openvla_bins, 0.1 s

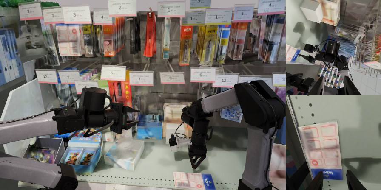R 211 281 850, -11 96 25, 18 -22 96, 41. L -26 78 756, 79 1 61, 4 -100 -4, 35. Camera 642, 0 -93 -38

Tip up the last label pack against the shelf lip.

128 129 128 128 128 128 112 128 128 128 128 128 128 99
